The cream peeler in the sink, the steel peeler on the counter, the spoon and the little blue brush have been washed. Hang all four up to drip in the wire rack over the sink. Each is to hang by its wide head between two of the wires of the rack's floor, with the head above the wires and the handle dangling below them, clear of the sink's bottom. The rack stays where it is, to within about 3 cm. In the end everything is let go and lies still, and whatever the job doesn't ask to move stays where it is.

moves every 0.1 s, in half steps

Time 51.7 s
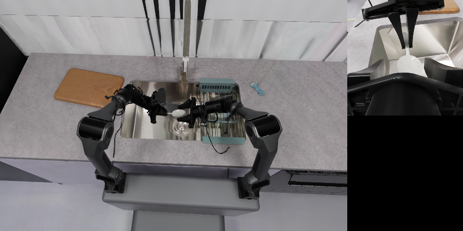C561 R506716375409542507511508599064 L491721379564577500501498600008

R489510513
R493508512
R496506510
R498506510
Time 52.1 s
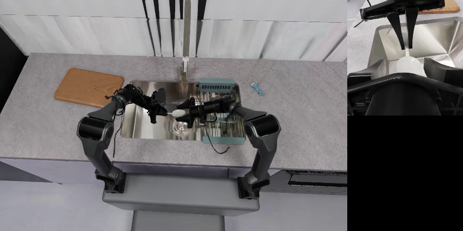C561 R505717376410542507512508599063 L491721379564577500501498600008

R498506510
R498504508
R498502504
hold
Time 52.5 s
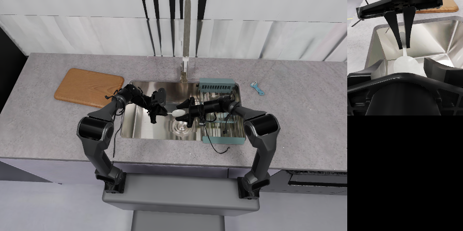C561 R504718377410543508512507599063 L491721379564577500501498600008

R500500500500500500460
R500500500500500500460
R500500500500500500460
R500500498500500500460
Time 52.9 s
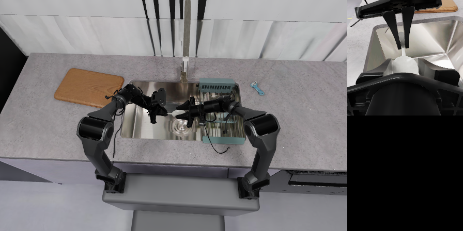C561 R504718377410543509513507599042 L491721378564577500502498600008

R500500498500500500460
R500500498500500500460
L500500502500500500526
L500500502500500500526
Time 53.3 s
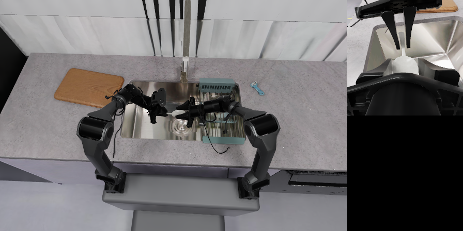C561 R504718377410543508513507599042 L491721379564577500502498600022

L500500502500500500518
hold
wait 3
L490490500
L480480499
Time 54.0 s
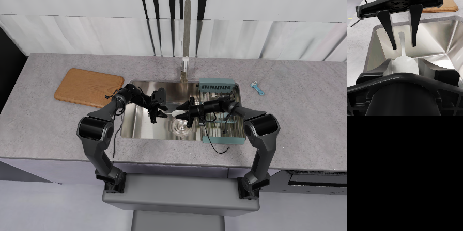C561 R504718377410543508513507599042 L491720379564577500501498600032

R522494497514494493490 L472470497
R542486496525488485490 L468464496
R560482495537484476490 L472462491500496502500
R568480495541482472490 L475460489500490500500
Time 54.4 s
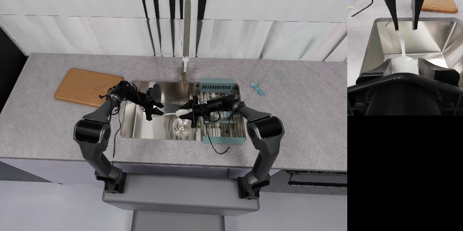C561 R510716376413548509507495600042 L487714380565576503498498600032

R570480497541482470490 L493474488498482498500
R572482500541482470490 L507488488496478496500
R572480504541482470490 L515502487492474494500
R570478507543482470490 L522506493490472492500
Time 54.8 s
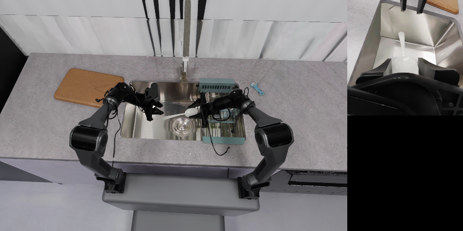C561 R521712375419558511495474596042 L487711378566575508487500599032

R571476509542482468490 L520502495488474491500
R571474513542482468490 L516498497486474491500
R571472515542482468490 L512490497483478489500
R569472517544484468490 L508486500481478489500
